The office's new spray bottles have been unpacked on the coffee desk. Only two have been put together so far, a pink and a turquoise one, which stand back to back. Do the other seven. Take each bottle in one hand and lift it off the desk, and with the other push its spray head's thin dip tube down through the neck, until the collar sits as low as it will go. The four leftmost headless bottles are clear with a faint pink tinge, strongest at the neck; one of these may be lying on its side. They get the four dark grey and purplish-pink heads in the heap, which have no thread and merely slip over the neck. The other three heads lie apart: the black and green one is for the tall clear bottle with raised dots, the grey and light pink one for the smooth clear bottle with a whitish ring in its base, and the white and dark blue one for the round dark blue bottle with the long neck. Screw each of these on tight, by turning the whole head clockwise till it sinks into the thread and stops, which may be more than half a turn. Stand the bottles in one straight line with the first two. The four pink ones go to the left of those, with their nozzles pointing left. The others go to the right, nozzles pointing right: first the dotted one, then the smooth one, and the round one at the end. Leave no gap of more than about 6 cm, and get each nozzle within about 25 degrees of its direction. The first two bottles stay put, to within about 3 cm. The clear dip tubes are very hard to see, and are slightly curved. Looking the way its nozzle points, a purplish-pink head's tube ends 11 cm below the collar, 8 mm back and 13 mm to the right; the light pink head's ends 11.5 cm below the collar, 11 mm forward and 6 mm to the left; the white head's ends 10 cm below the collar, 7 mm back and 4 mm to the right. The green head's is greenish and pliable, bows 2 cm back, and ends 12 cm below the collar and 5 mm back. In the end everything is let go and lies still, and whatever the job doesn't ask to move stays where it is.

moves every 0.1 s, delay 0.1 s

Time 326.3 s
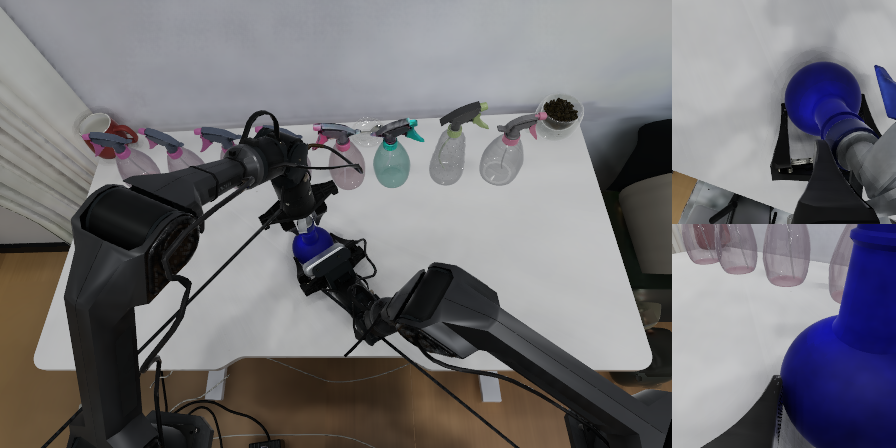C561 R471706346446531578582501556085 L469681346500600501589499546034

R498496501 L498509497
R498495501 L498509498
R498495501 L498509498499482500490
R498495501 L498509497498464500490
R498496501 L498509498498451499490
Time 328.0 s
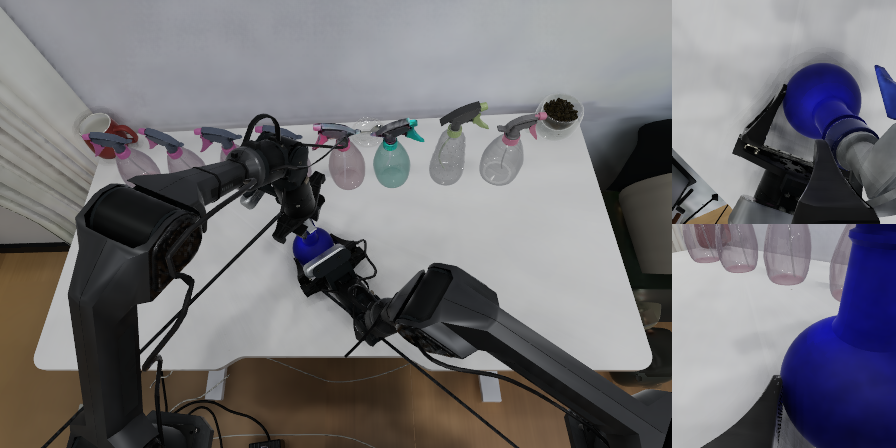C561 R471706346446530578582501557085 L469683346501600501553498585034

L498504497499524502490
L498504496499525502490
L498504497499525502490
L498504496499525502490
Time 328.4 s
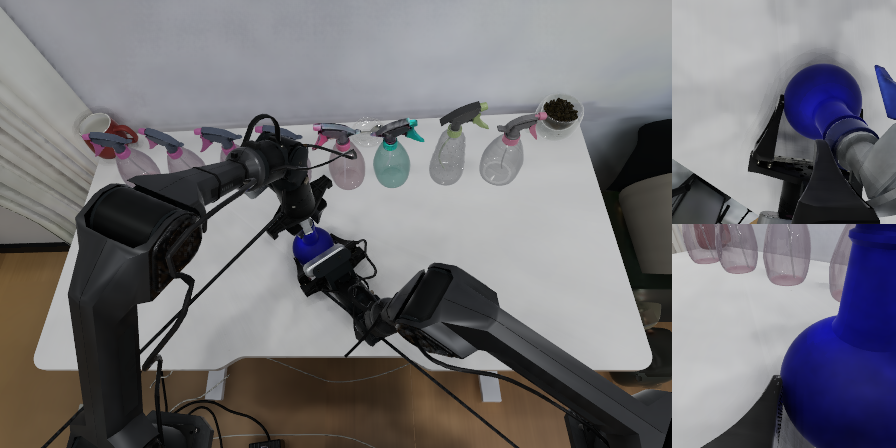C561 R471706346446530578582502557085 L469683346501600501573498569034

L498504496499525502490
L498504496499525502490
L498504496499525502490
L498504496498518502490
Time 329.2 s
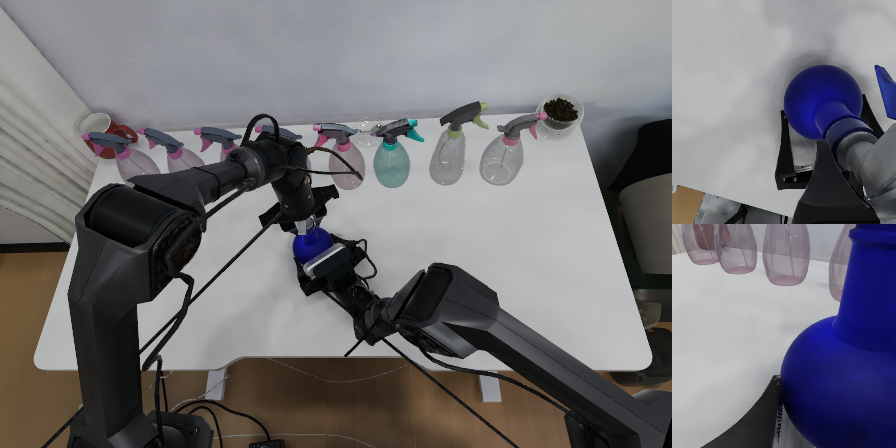C561 R471706346446530578583503556085 L469683346501600501592499538034

L498504496498502501490
L498504496
L499503497
L499503497
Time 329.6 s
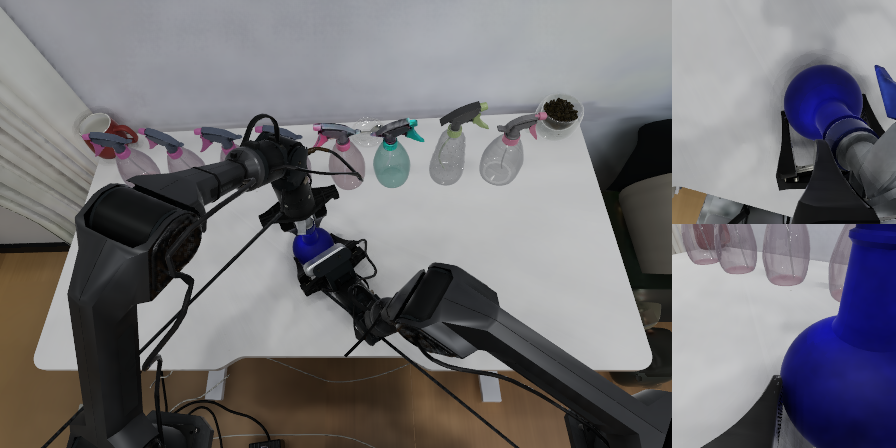C561 R471706346446530578583502556085 L469683346501600501593499537034

L499503497
L499503497
L499503498
L499502498
L499502498
L499502498
L499502498
L499502498
L499501498
L499501498
L499501498
L499502498
L499501498
L499501498
L499501498500508501490
L499501498500515501490
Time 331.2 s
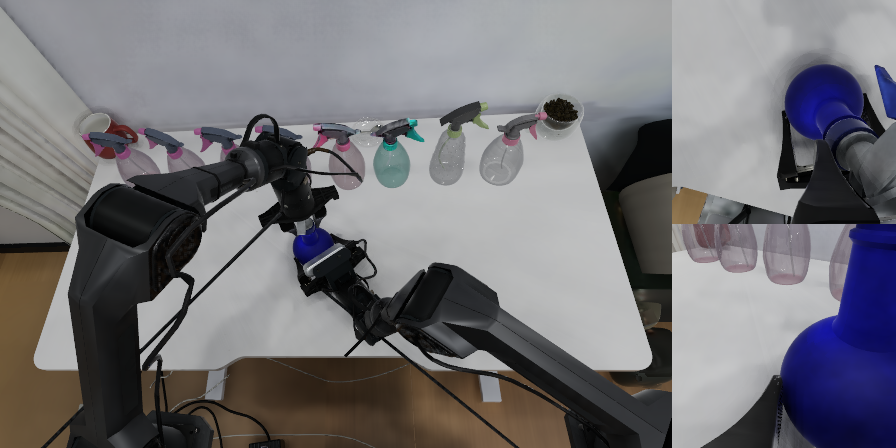C561 R471706346446531578582502557085 L469683346501600501593499536034

L499501499500521501490
L499502499500524501490
L499501499500526501490
L499501499500527501490
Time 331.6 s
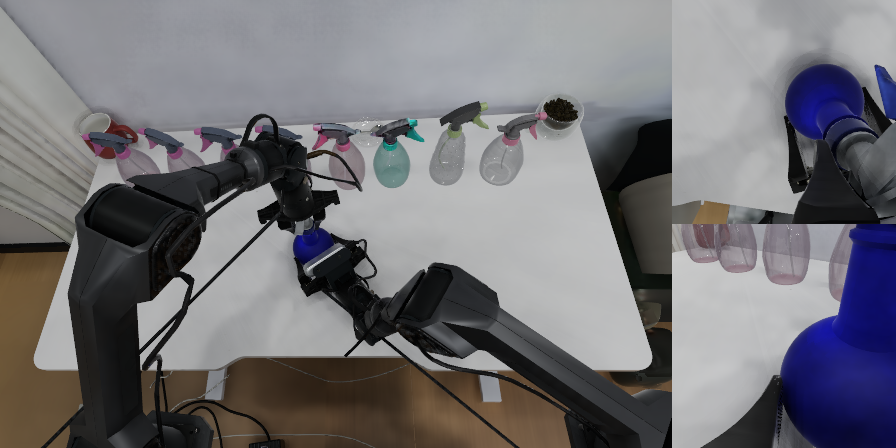C561 R471706346446531578583501556085 L469683346501600501598499519034

L499501499500527502490
L499501499501527502490
L500501499501528502490
L500501500501529501490
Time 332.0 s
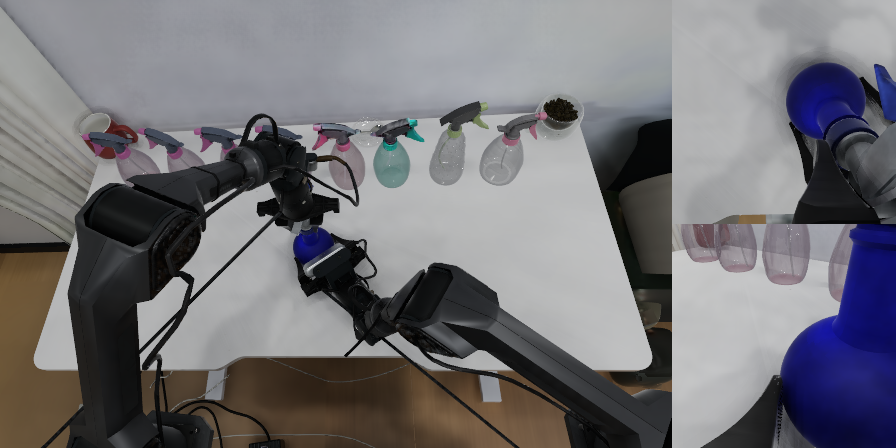C561 R471706346446531578583501556085 L469683346501600500600499495034

L500501500501529501490
L500501500501529501490
L500501500501521501490
L500500501501513501490
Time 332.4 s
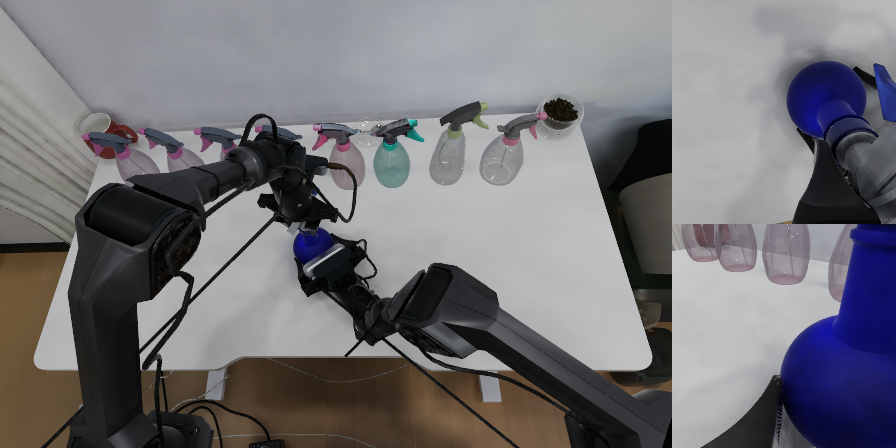C561 R471706346446530579582500557085 L469683346501600500595499469033

L500500501501507501490
L500500501502505501504
L501500501502504501500
L501500501501504501490
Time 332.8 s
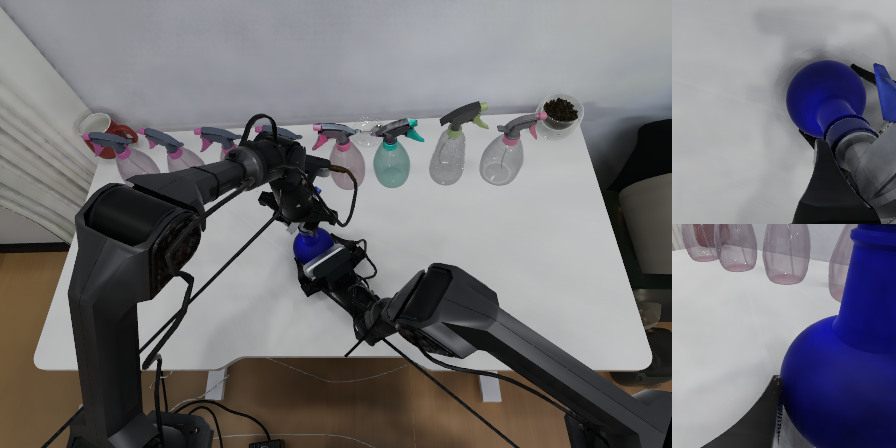C561 R471707346446530578582500557085 L469683346501600499593499464033

L501500501502512501490
L501500501502519501490
L501500502502526501490
L501500502502531501504
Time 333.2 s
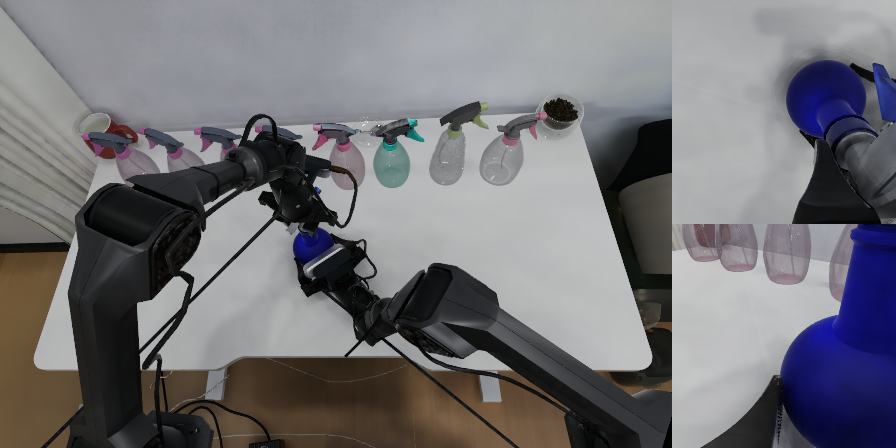C561 R471707346446531578582501557085 L469683346501600499592499461033

L501500502502535501500
L501500501502535501490
L502500502502533501490
L502499502502531501490
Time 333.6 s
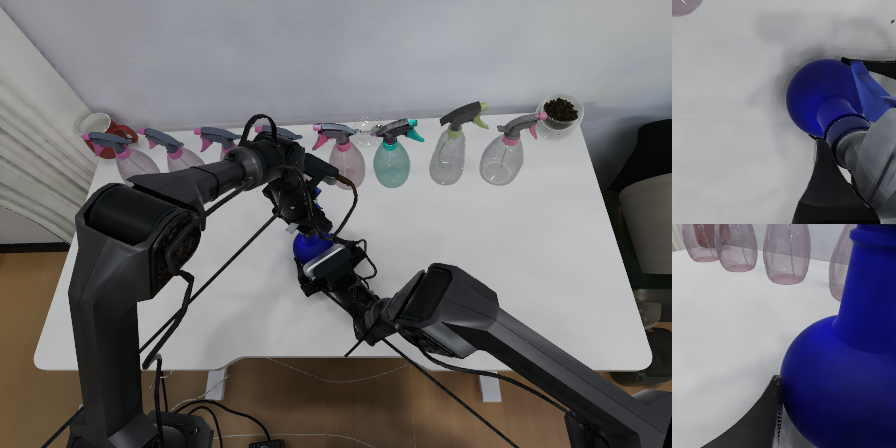C561 R471707346446531578582501557085 L469684346500600499578499438034

L502499502502534501490
L503499501502536501490
L503499501502538501490
L504499500502539501490
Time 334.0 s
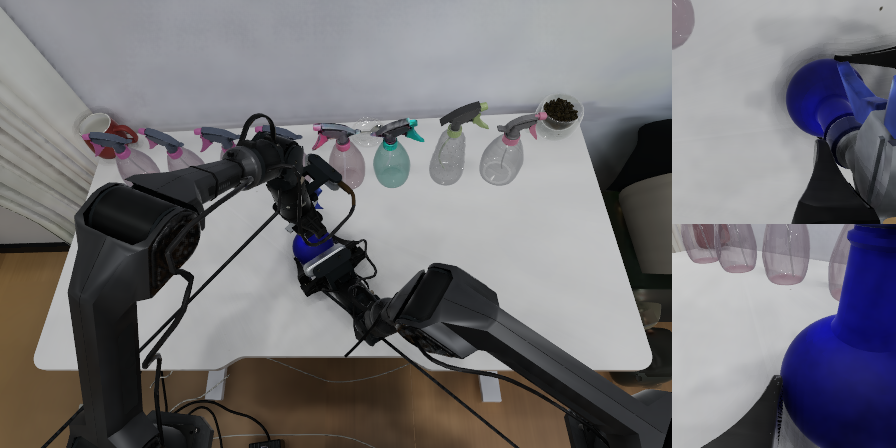C561 R471706346446530578583502556085 L468684347501600499564499423034

L504499500502531501490
L505499500502523501490
L505499500502515500490
L506499500502512500490
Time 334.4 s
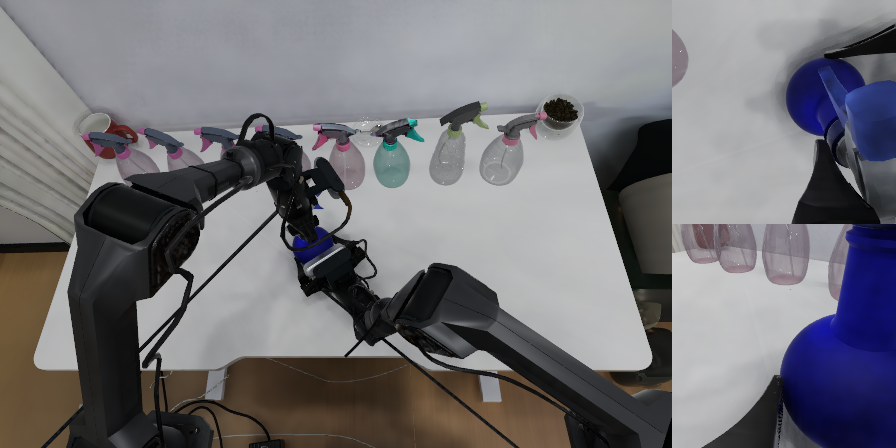C561 R471706346446530578583502556084 L468684347500600500546500411033

L506498500502510500504
L505498500502510500500
L505499500502509500500
L505499500502507500490
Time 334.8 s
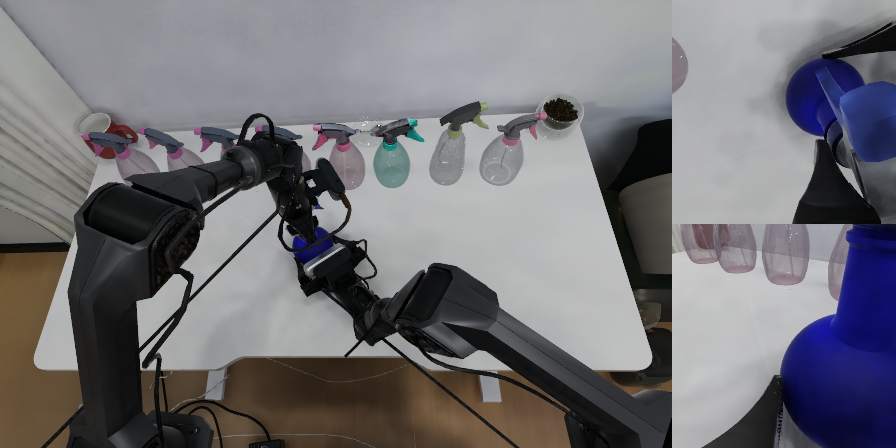C561 R471706346446530578583502556084 L468684347500600500542500409033

L504499499501505500490
L504499499501503500504
L503499499
L503499499
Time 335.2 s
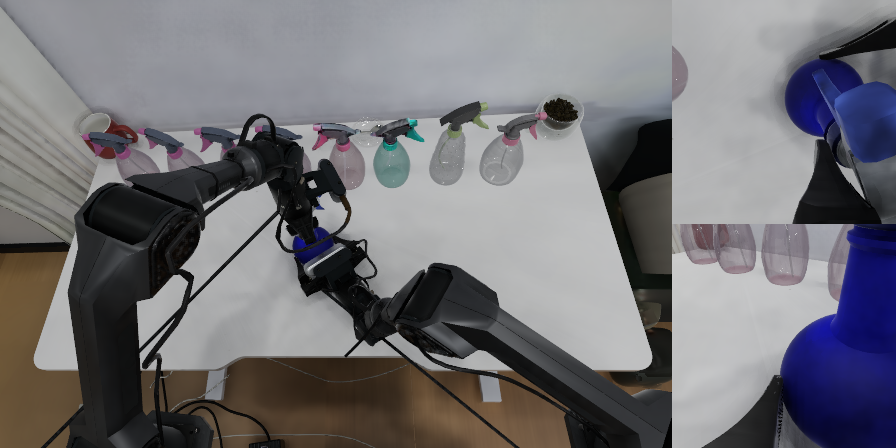C561 R471706346446530578583502556084 L469684347500600500539500408033

L503499499
L503499499
L503499499501501500490
L503499499501501500504
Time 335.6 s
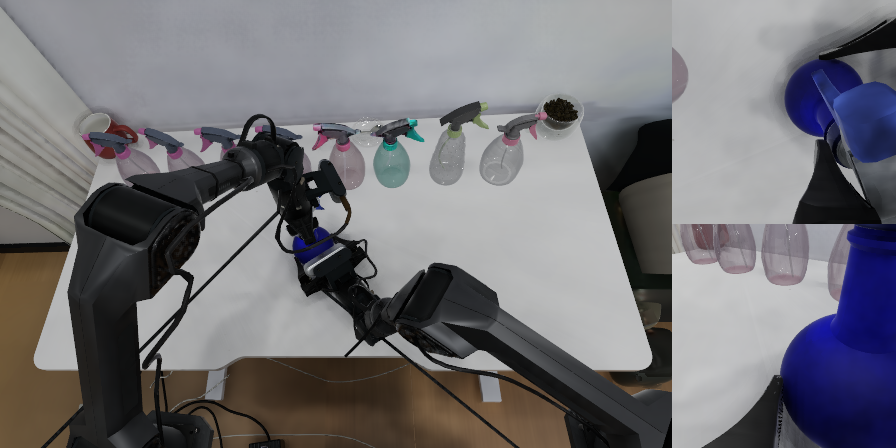C561 R471706346446530578583502556084 L469684347500600500538500408033

L503499499
L503499499
L503499499
R500500499501499499460 L503498499
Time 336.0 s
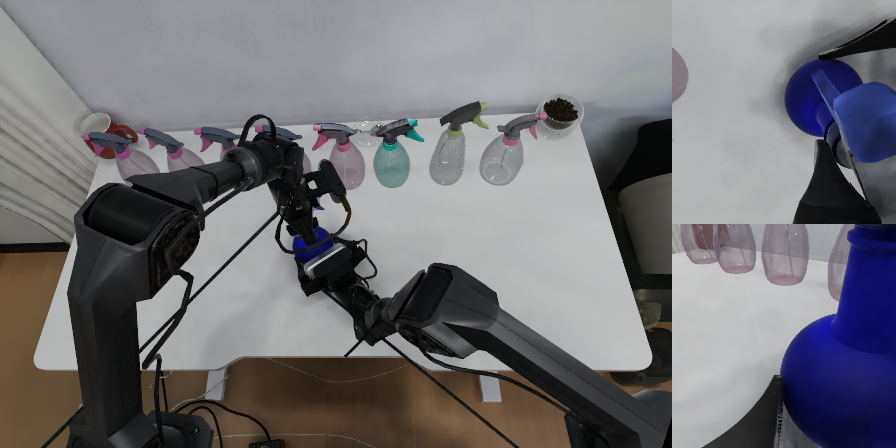C561 R471706346446530579583502556084 L469684347500600500538500408033

L503498499500501500500
L504498499
L504498500
L503498500500501500523
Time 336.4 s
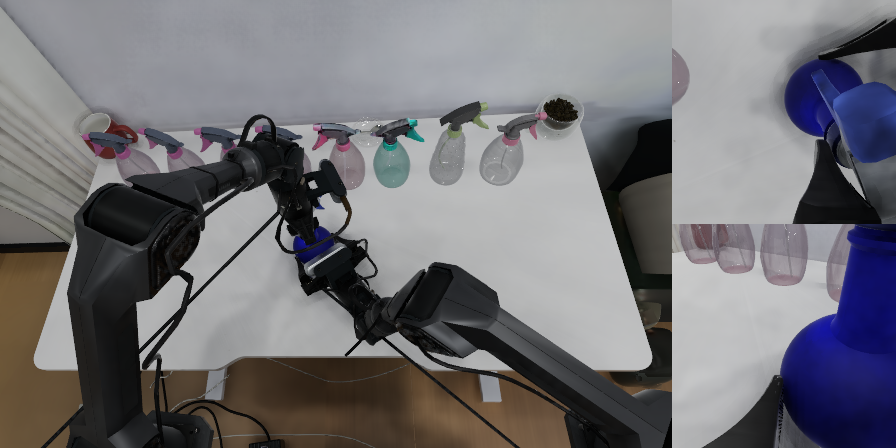C561 R471706346446530579583502556084 L469684347500600501538501408033

L503498500500501500523
R499501498500500500517 L503495500500498500515
R502508498496501501517 L502489504501494499500
R502508498496501501514 L503477504501494499500
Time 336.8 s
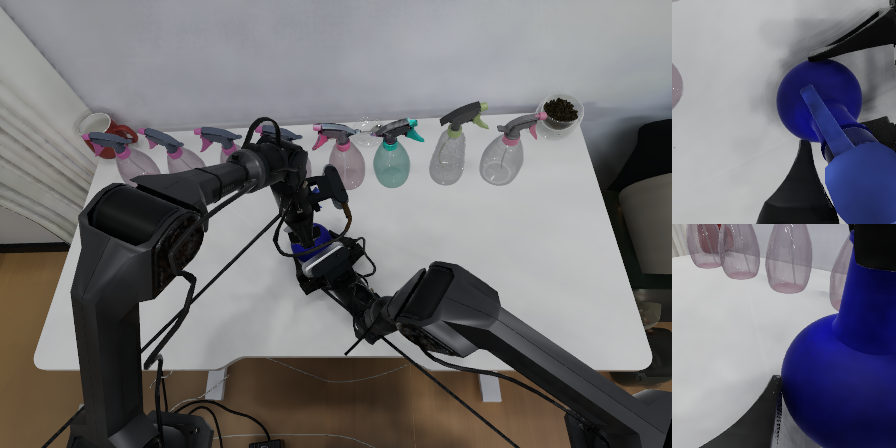C561 R470704346445528579582498558092 L469685345498600499531500405055

R503508499496502501500 L501466506502493498500
R507514499494502500500 L500460509503493498500
R513525498492503497500 L500457513505493497500
R514526498493503497500 L501460513505493497500
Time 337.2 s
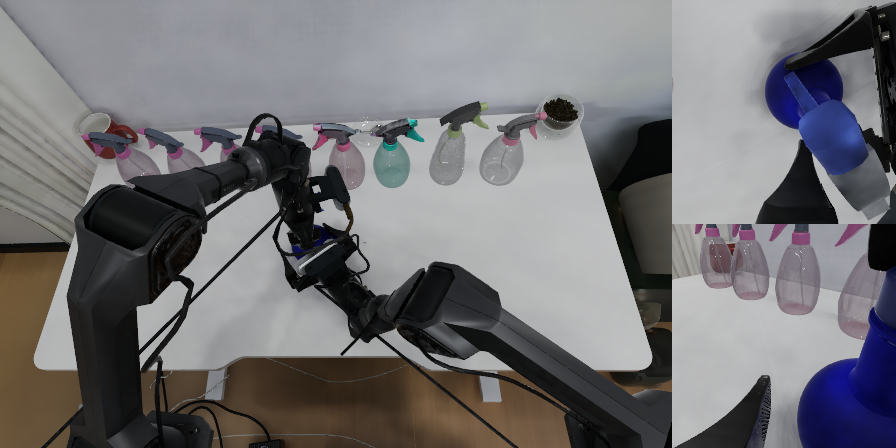C561 R466699347442522579580499559099 L469680343496600496530497405055

R513523498494503497500 L500464513505493497500
R511518499495502497500 L500467512505493497500
R507511500497501498500 L500470512505492497500
R502503501 L500471512505492497500
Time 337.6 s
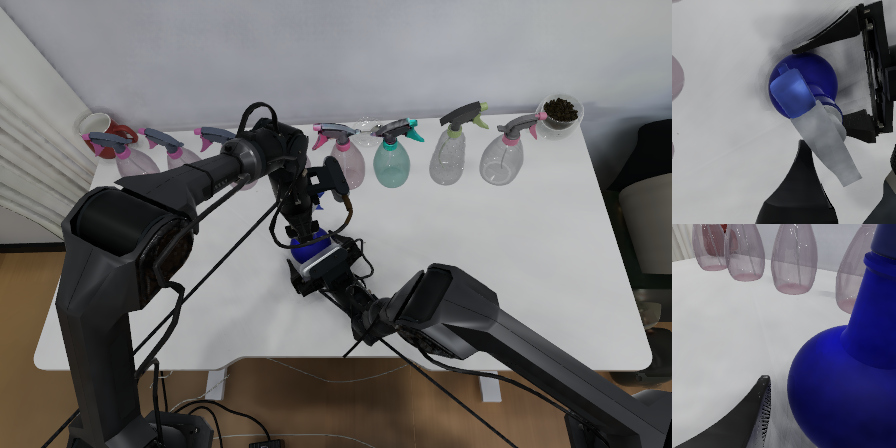C561 R469704345444528578581501558100 L469675343496600496530497405055

R501499502 L501471512505493497500
R501498502 L500471512505493496500
R500498502 L500472512505493496500
R500498501 L500475512505493497500
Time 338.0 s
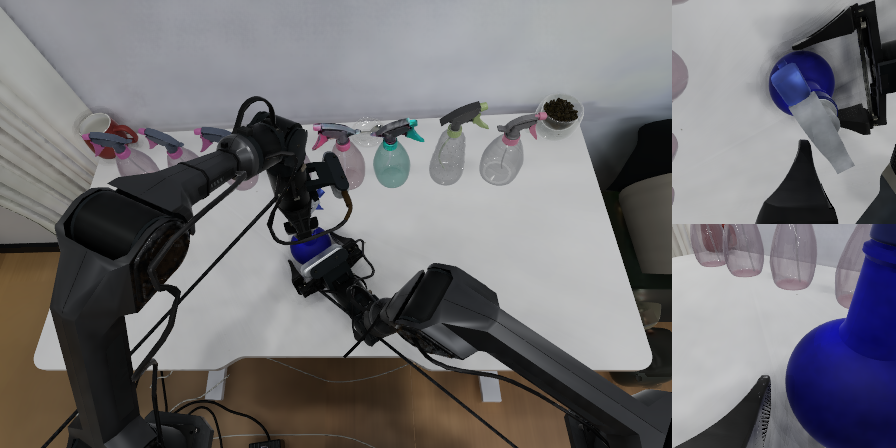C561 R469705345444529578581501558100 L469672343496600496530497405055

L500478513505492497500
L500480512505492496500
L500480512505493496500
L500481512505493496500
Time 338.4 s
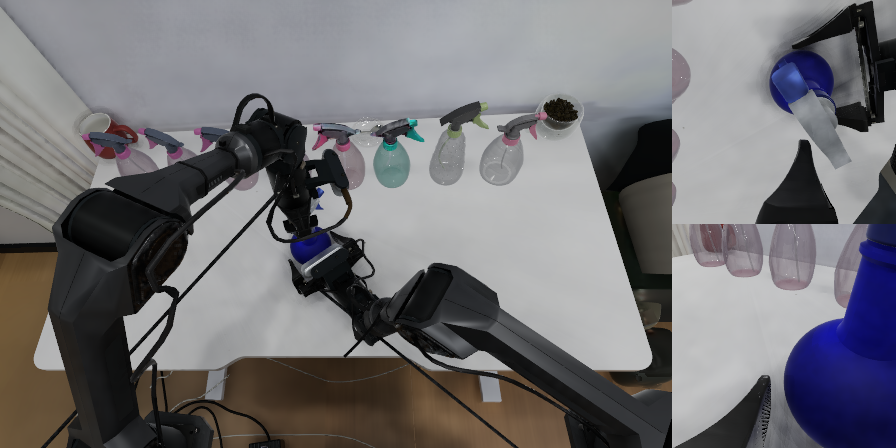C561 R469705345444529578581501558100 L469671343496600496530497405055

L500481512505492497500
L500484510504493497500
L500490506502495498500
L499496503501497499500
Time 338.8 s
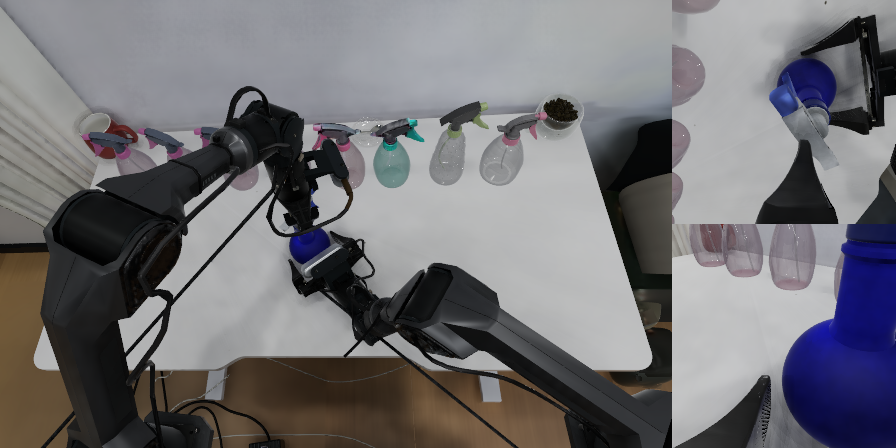C561 R469705345444529578581501558100 L470666345498600500534500406055

hold
hold
hold
hold
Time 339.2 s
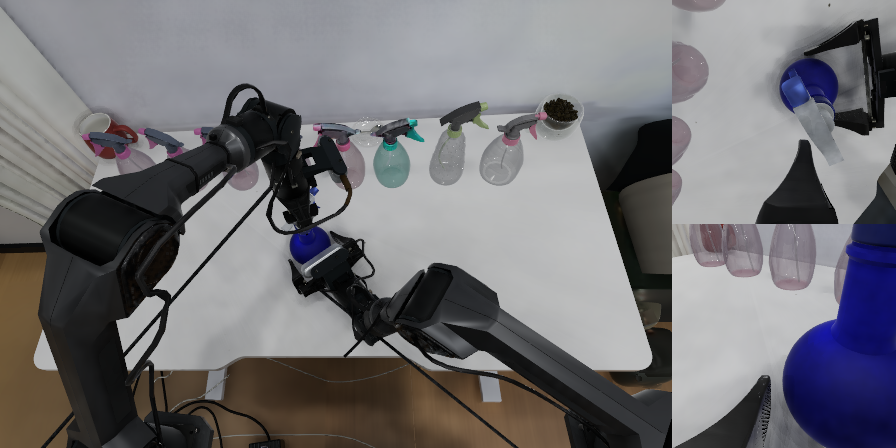C561 R469705345444529578581501558100 L470666346499600500536500407055

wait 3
R499500501499496499500 L500495500501500499500
R498500502498492498500 L500490500502500499500
R497499505497486495500 L500481500504500498500
R494500505495480493500 L499475499505500498500
R493501503494477492500 L499473498505501498500
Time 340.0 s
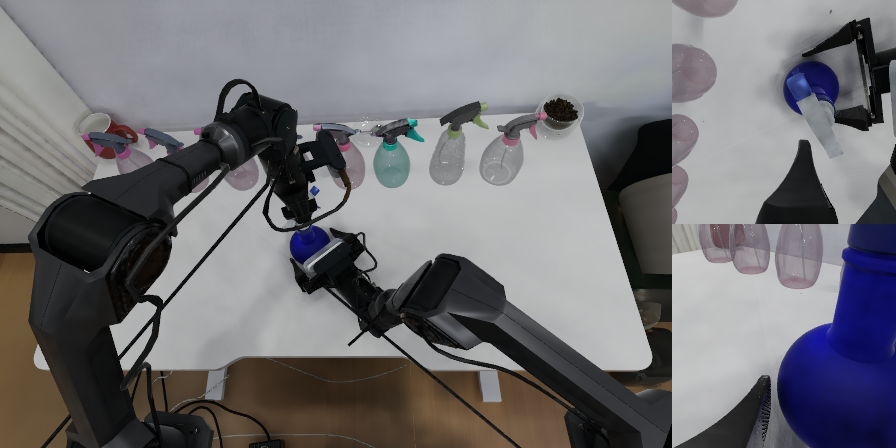C561 R470705347439532572576500565100 L470661347501600504536503407055

R493501502494476492500 L499473498505501498500
R495502499496482494500 L499482497503501499500
R495502498497488496500 L499490497
R495500499499493498500 L499498496
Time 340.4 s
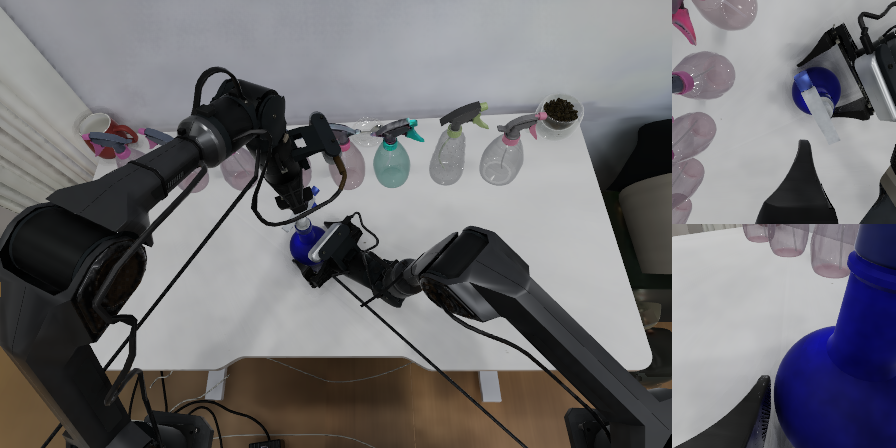C561 R469705348427540555560500580100 L470652347504599510536508407055

R495498500500496499500 L499501496
R496497501500498499460 L499501497
R497497502500499499460 L499501498
R498498502500499499460 L499501498
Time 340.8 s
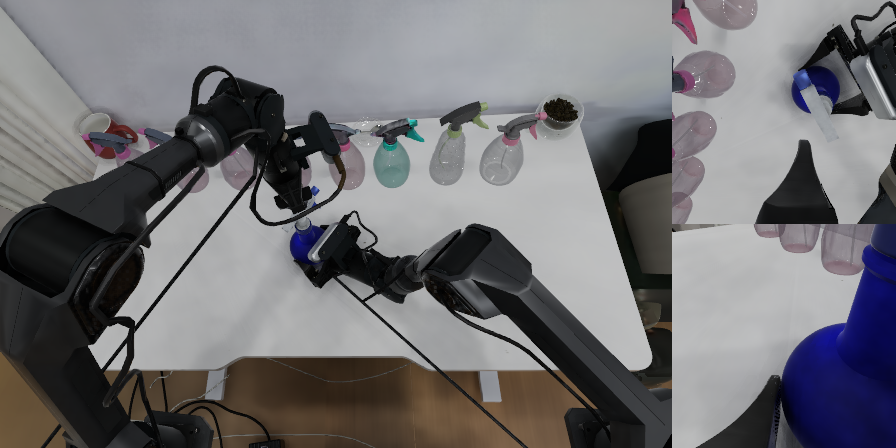C561 R468705348425542552557501582087 L470652347504599510536508407055

R498498502501499500460 L500502498
R499498501501500500460 L500501498
R499496499 L496500497500499499500
R500494497 L492499496501498499500
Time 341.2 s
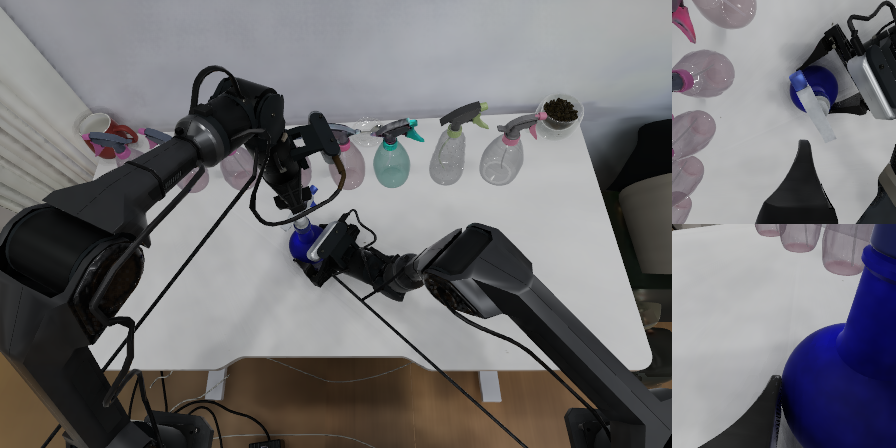C561 R468705348425542551557500582086 L470652347504599509536507407055

R506483491500501500490 L489498495502496498500
R511473484500502500490 L486497496503495496500
R514469483500503500490 L487497498504495496500
R519468486501504501490 L488498498504495496500
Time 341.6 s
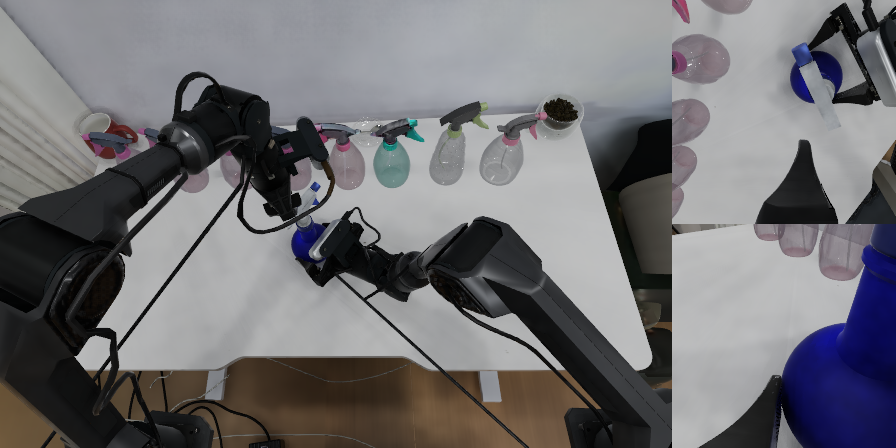C561 R471699346426543552558500582086 L465651343505599510540507409055

R525470488501506501490 L488498498504495496500
R530471490501507501490 L488498498504495496500
R523480494501505501490 L492499500503497497500
R526482497501506501490 L492499500503497497500
